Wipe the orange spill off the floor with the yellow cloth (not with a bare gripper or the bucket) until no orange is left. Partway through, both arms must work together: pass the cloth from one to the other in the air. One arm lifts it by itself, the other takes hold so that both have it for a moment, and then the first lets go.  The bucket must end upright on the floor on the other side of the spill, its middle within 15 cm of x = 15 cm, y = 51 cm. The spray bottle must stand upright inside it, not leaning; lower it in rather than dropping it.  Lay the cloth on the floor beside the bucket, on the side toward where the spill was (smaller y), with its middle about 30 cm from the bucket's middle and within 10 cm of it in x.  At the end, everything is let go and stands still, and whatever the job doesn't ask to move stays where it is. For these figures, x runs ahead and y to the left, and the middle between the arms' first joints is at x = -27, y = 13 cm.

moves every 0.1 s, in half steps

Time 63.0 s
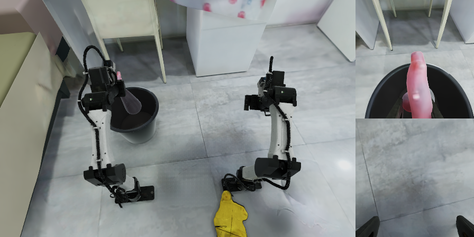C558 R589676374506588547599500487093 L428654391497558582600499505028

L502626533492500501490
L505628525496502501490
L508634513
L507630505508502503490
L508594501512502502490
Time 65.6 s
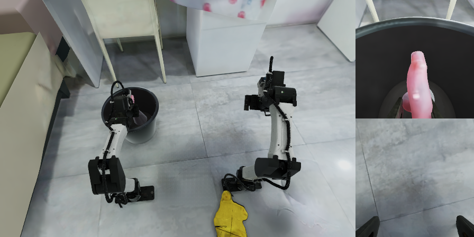C558 R589676374506588547599500487093 L431699396495557582600501505028

L501520492492502499490
L501520492492502499490
L501520492492502499490
L503518492492502499490
L501518492492502499490
L501518492492502499490
L501516494492502499490
L503514494494502499490
L503514494494502499490
L503514494
L503514496
L503514496494500499540
L503514496494500499540
L500510498496500499537
L495472522514498502507
L494452531522498503500
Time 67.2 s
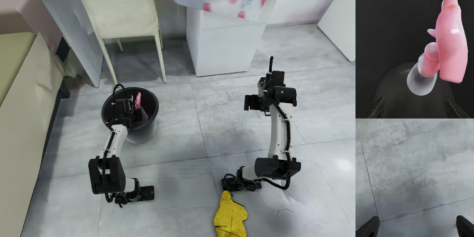C558 R589676374506588547599500487093 L433707391498568573600499504071

L494452533522498503500
L494452533522498503500
L494454531522498503500
L494456529520498503500
L493462523516498502500
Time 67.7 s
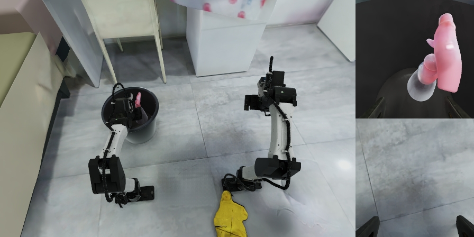C558 R589676374506588547599500487093 L432704394497563577600499504071

L496444501512498504500
L496428481506498503500
L500400456
L505378432
L522362412486502500500
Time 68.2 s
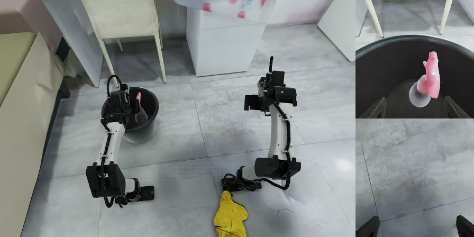C558 R589676374506588547599500487093 L433684393497556583600500504071

L536370398470504500500
L585432394459514493500
L620502389449520485500
L645580396442522478500
L646594402444520479500
